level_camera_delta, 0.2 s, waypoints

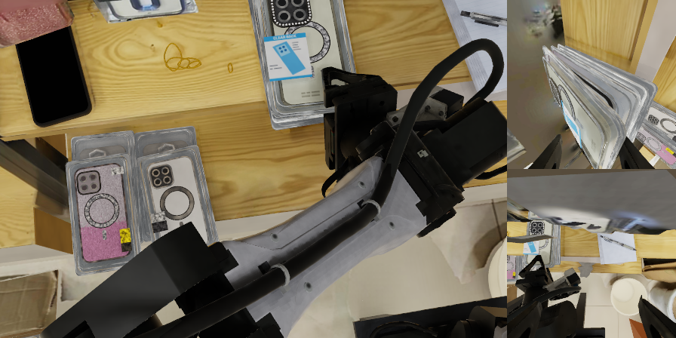R 245 387 221, -6 88 47, 99 -2 16, 92. L 88 626 229, -28 61 74, 10 79 -61, 49. Camera 698, 0 97 22, 100 0 0

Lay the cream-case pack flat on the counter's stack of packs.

R500500500 L515498488501499492501
